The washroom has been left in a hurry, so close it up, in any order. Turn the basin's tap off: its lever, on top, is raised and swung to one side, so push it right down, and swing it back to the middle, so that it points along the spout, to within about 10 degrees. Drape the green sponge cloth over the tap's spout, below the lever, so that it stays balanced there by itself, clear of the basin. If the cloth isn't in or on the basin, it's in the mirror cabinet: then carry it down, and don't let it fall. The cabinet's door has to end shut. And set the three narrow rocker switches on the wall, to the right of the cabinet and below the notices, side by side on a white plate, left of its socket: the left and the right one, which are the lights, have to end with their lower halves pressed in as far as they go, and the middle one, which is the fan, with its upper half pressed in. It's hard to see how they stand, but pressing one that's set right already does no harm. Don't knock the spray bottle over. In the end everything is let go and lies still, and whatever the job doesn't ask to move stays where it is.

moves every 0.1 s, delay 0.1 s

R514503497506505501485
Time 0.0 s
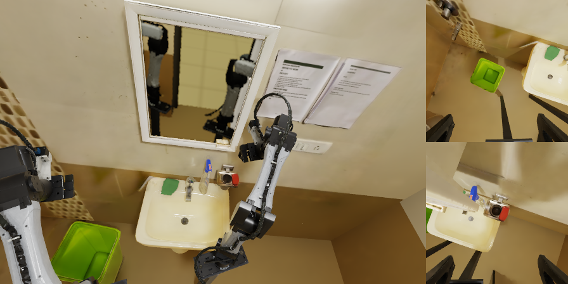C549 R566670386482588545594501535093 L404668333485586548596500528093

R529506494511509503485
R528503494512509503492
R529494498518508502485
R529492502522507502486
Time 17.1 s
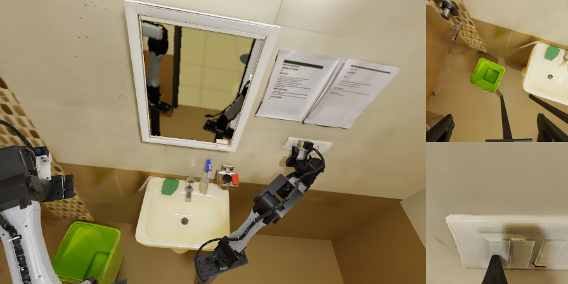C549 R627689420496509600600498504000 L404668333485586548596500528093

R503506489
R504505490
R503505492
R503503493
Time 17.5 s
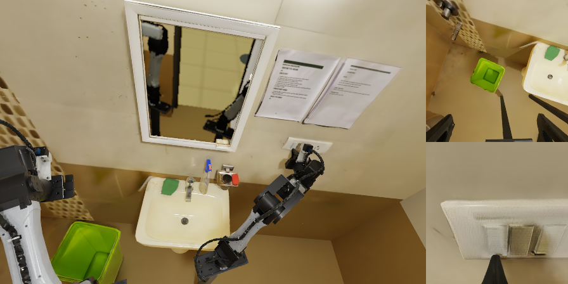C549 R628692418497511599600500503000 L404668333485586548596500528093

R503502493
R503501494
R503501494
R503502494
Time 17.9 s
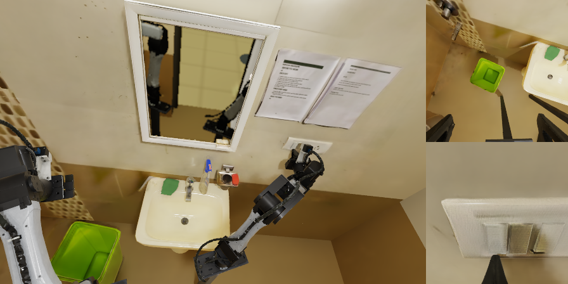C549 R628692418497510599600499503000 L404668333485586548596500528093

R503502494
R502501495
R500499498
R499498499
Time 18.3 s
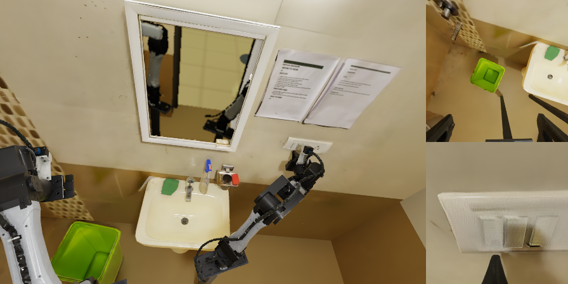C549 R629694416498510599600500502000 L404668333485586548596500528093

R499497500
R499497500
R499497500
R499498500
R499498500
R499498500
R499498500
R499498500
R499498504
R499498507
R500498510
R501498512
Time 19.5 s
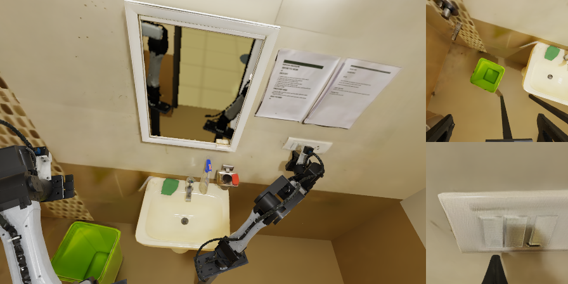C549 R629694416499510599600500501000 L404668333485586548596500528093

R501498514
R501499516
R503503515
R504507512
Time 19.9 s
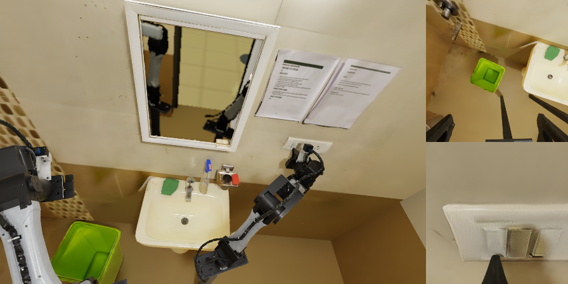C549 R628691418498508600600498502000 L404668333485586548596500528093

R504511509497501502500
R504513508497501503500
R503513508497500502500
R503512508497500502500
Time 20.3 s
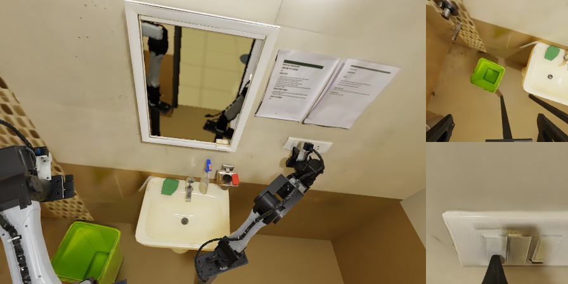C549 R628690419498508600600498502000 L404668333485586548596500528093

R502511506498500502500
R502511506498501502500
R502510506
R502511506
R502510506
R502511506
R502511506
R502510506
R502510506
R502510506
R502510506
R502513506
R502516506
R502518506
R502520506
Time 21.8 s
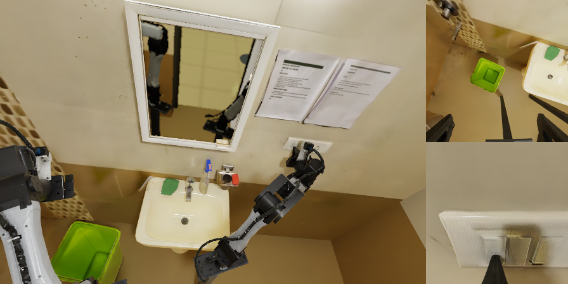C549 R629690420497508600600498503000 L404668333485586548596500528093

R502520506497501502500
R501518506497501502500
R499516505497501502500
R498514505498500502500
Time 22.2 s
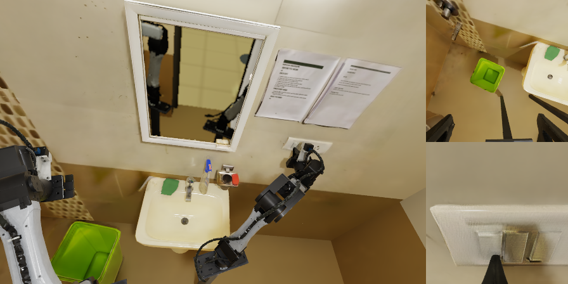C549 R630692420498508600600498502000 L404668333485586548596500528093

R498513505
R498513505
R498513505
R498513505
R498513505
R498513505
R498513505
R498513505
R498513505
R499510495
R501506486
R510506485498500502500
R516503487
R521498488
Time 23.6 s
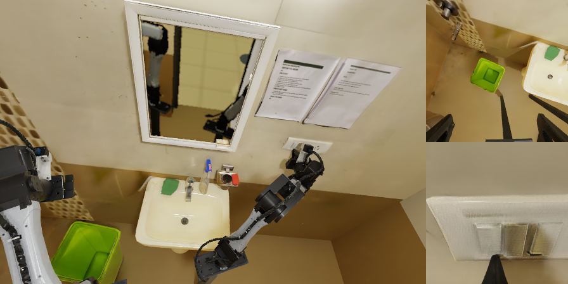C549 R630694419499510600600500501000 L404668333485586548596500528093

R520497493
R516498495
R512500496
R511500495
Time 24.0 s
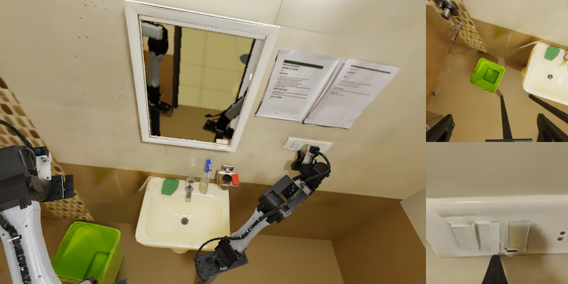C549 R636693417500510600600500500000 L404668333485586548596500528093

R511500495
R512499494
R512499495
R509499495
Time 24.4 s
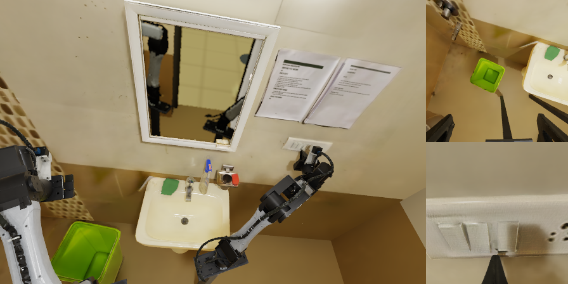C549 R639693417499510600600500501000 L404668333485586548596500528093

R505500495
R503500495
R503500495
R503500495
R503500495
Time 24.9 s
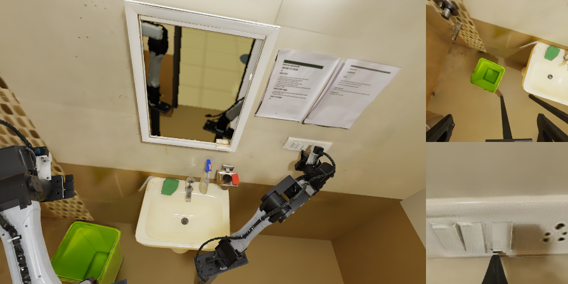C549 R640693417499510600600500501000 L404668333485586548596500528093

R503499495
R502499497
hold
hold
